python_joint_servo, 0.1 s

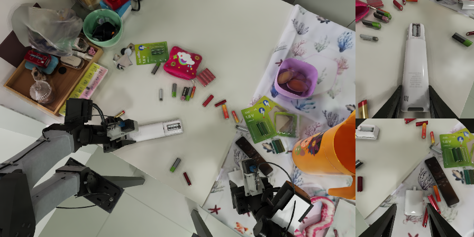R joints -4 66 29 -29 -25 -42, 240 -173 55, 39 40 -83, 70 -71 -2, 60. L joints 26 72 15 -21 45 70, 200 199 13, 46 -56 -69, -76 -65 2, 48. Camera 155 -8 758, 22 13 -97, 49 -87 0
right.servo_j([-0.066, 1.158, 0.510, -0.509, -0.441, -0.738])
right.gripper.move(0.060)
left.servo_j([0.460, 1.250, 0.267, -0.368, 0.779, 1.229])
left.gripper.move(0.048)

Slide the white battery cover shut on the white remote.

right.servo_j([-0.066, 1.162, 0.517, -0.511, -0.436, -0.736])
left.gripper.move(0.004)
